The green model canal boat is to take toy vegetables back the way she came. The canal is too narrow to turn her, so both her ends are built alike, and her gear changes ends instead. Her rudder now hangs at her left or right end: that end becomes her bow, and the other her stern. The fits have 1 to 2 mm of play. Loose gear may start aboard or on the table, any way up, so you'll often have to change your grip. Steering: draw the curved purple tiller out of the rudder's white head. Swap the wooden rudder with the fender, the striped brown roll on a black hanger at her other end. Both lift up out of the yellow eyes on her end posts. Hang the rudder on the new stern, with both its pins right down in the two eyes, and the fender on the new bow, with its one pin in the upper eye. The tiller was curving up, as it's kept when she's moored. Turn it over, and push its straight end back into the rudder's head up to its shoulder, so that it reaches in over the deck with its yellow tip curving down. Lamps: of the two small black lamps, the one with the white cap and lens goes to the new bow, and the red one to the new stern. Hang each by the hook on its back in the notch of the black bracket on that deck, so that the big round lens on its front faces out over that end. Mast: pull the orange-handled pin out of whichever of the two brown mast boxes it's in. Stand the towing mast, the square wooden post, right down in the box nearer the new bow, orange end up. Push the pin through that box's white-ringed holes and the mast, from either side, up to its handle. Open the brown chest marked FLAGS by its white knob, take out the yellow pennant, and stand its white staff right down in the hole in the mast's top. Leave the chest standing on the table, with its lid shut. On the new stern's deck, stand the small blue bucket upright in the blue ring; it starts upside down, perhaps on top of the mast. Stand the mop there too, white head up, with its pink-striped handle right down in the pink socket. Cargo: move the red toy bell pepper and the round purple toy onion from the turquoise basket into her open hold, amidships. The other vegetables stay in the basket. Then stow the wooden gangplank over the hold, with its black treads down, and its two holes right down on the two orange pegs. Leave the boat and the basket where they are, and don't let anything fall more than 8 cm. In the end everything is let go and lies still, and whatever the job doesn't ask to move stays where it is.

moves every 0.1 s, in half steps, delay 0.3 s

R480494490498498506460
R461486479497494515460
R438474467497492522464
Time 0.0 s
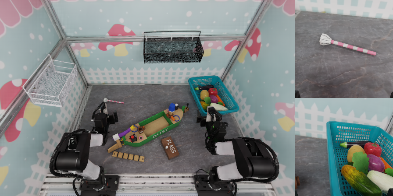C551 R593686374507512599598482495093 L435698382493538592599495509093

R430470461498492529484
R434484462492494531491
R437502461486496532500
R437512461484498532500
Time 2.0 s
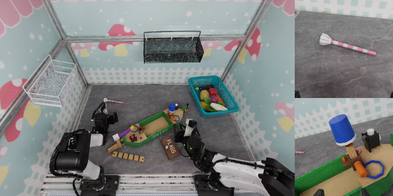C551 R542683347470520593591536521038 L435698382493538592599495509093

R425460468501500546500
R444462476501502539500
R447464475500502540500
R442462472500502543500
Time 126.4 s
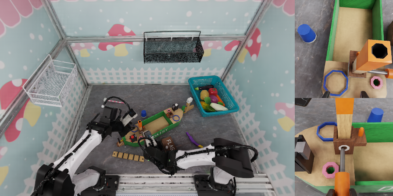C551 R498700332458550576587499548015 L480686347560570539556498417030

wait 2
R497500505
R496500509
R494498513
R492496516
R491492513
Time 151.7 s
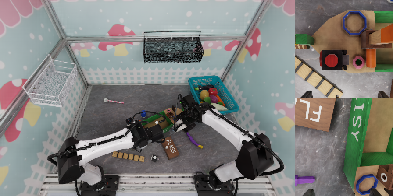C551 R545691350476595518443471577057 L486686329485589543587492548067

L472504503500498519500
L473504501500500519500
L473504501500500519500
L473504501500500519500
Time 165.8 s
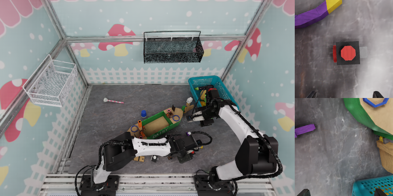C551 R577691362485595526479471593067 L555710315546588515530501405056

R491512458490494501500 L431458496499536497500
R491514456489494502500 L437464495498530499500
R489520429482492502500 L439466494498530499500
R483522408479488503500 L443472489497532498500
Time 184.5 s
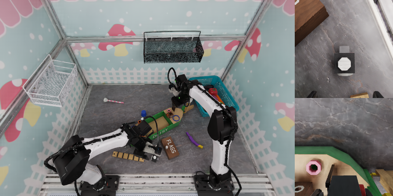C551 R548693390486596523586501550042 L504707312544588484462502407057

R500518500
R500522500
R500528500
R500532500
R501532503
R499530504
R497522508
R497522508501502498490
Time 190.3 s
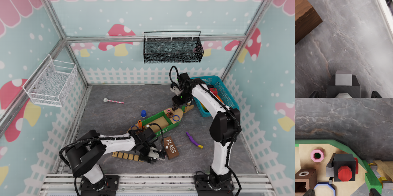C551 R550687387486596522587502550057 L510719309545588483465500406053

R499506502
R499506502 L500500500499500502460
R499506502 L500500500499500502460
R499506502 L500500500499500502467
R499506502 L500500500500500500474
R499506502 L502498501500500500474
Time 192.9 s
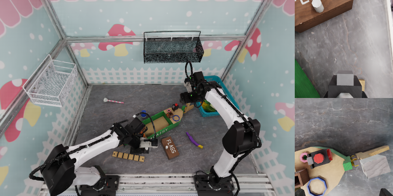C551 R565674387489590542598503520077 L497698316548588497494499400027

R574490526504532493500 L464452519504474498490
R564508534504530498500 L467456517502476497490
R559518545506528502500 L466458516501476498490
R564526556508530505500 L460452522501472498490
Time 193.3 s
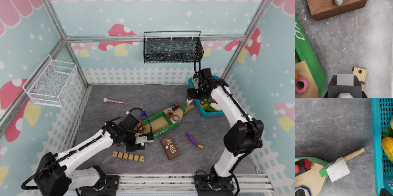C551 R574671391496588546600501508077 L493692319548588502507499400027

R554516552511526505500 L470456516504476498490
R556510558516526505500 L472464513504478498490
R553508561519526508500 L473472511504480498490
R562512569521528509500 L470470516504478498490
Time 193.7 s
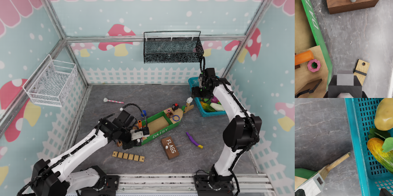C551 R584676396501589545600501495077 L488686322547588508519498402027

R552510555519524508500 L477470516505482496490
R556512553519524508500 L480476516505484496490
R558510554519524508500 L480484516505484496490
R567518558519526508500 L477486516507482497490
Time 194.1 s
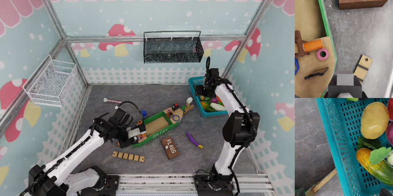C551 R594682404505587549598505482077 L483683324545588512529498404027

R553516547514522507500 L481486514507486497490
R557512544517522506500 L481494514507484497490
R560506546520522506500 L479504515504482498490
R562506548522522507500 L479508515504482498490
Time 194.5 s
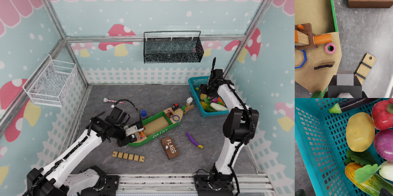C551 R602686409507585552596508473077 L481682325545588515535498406027

R572514547520524506500 L479518517506482499490
R573516545520524506500 L481522521507482497490
R556506539518520505500 L487518523509484497490
R550500537518518505500 L494516524510486495490
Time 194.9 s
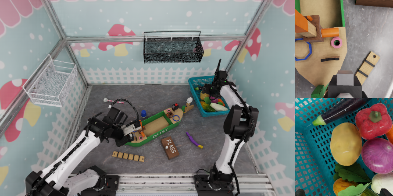C551 R612691414510583554592513463077 L477683326543589517543497410027

R543496533518514505500 L498512525510490495490
R541494532519514503500 L499514523510490495490
R539498528515514503500 L504512524510492495490
R533500526513512502500 L506512520510494495490
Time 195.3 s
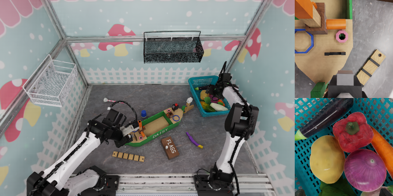C551 R620695417513582556589516457077 L476687327541589518547496412027

R525500524512510500500 L509508520510496495490
R524496522512508500500 L507508519509498497490
R520490520512508500500 L508504517509498497490
R517492521512506500500 L508508517508498498490
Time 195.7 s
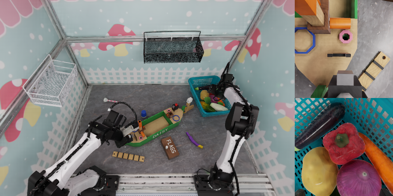C551 R624698419514580558586519453077 L476690328541589520550497413027

R515494521512506500500 L509512515507498497490
R512498525510504499500 L509516515507498497490
R512496522510504499500 L507512514507498497490
R512490518510504499500 L508506513508498495490
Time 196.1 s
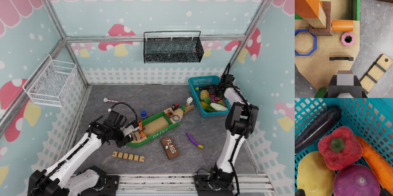C551 R626699421515580559585519452077 L476691329541589521550497413027

R510484514510504499500 L507500512509498497490
R510484514510504499500 L505500510508498498490
R510484511508504498500 L505498510507498497490
R510484511508504498500 L504498512507498497490
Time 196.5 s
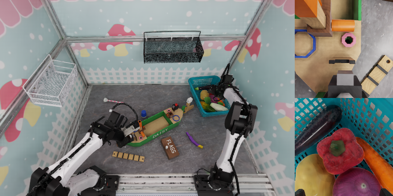C551 R626701422515579559585520452077 L477693330541589521550497414027

R508486510507504500500 L503498509507498497490
R507488507504504501500 L503498507
R504492505 L501498503
R502494504 L501496503
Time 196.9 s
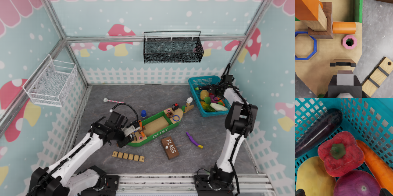C551 R627700423515578561585521452077 L477693330542588523551498414027

hold
R498504499
R499504497
R499504497
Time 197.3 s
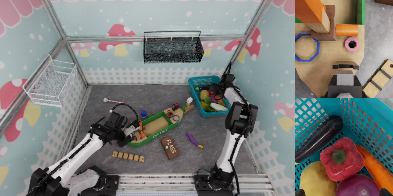C551 R627698424516577562585522451077 L477693331542587525551500414027

R498504499
R498504499
R499504497
R498504496
R498504496
R498504496 L504500501
R498504496 L509502504
R498504496 L514502507500502500490
R498504496 L512502508
R498504496 L509502508
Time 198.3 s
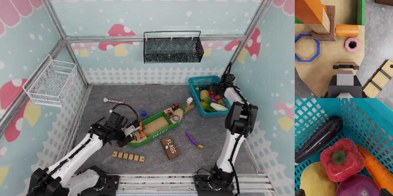C551 R628698424516577562584522451077 L477693331542587525551500414027

R499504497 L506500509
R499504497 L505500508
L505500508
L504500505
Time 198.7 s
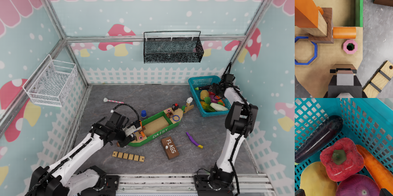C551 R627698424516577562584522451077 L479693331542587524550500413027

L504498505
L504496505
L502496504
L502494504
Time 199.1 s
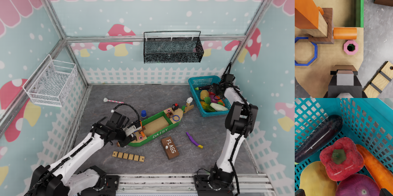C551 R627698424516577562584522451077 L479694331542588524550499414027

L501494503
L501496503
hold
hold
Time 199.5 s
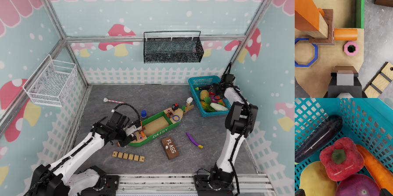C551 R627698424516577562584522451077 L479693332542587524550500414027

hold
L499506497
L499510497
L499516497
L499524497
L498530496
L498532496
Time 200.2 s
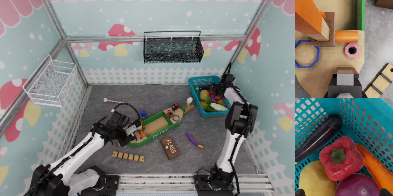C551 R627699423516577562584522451077 L479693332542587525550500414027

L499530497498500499490
L499530497
L499530497
L499530497
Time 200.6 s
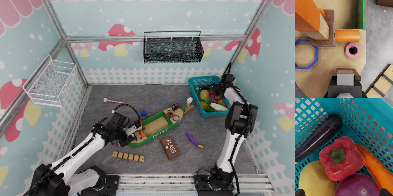C551 R627699423516577562584522451077 L479695332542587525551500414027

L498524496
L498524496
L501524496
L501524496
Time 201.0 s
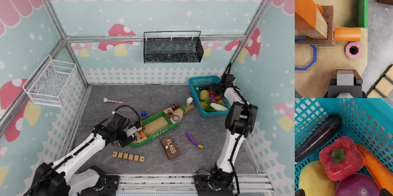C551 R627699423516577562584522451077 L479697332542587525551500414027

L501524496
L498524496
L498524496
L498524496
L501524496
L501524496
L498524496
L498524496
L498524496
L499516497
L499510497
L499502497
L499496497
L501492496
L502488494
L501490496
L499494494
L499496494
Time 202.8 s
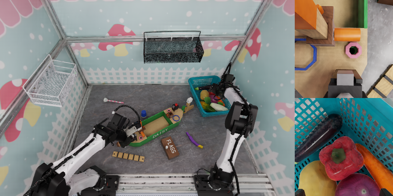C551 R627699423516577562584522451077 L479697332542587525551500414027

L499498494
L499498494
L499498494
L499498494
L499498494
L501498496
L501498496
hold
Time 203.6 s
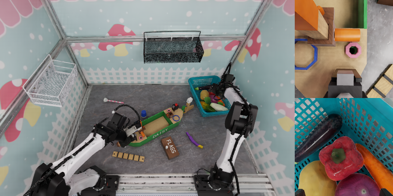C551 R627699423516577562584522451077 L479696332542587525551500414027

hold
hold
hold
hold
